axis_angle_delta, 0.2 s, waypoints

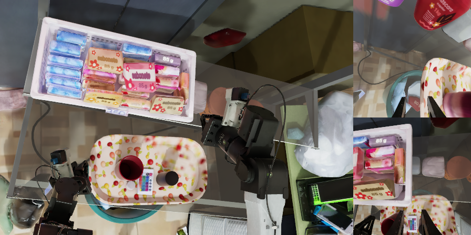R 480 -123 345, 58 14 -80, 5 -99 -13, 25. L 352 133 51, 77 -26 -59, 15 -82 56, 31. Camera 261 245 1071, 26 -35 -90, 10 -92 39

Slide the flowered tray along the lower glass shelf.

right position: 1.7 0.8 0.3; rotation: 0.05 -0.90 -0.44 2.1; gripper: 2.4
left position: 0.5 -0.4 -0.2; rotation: -0.21 -0.03 -0.98 0.4; gripper: 2.9
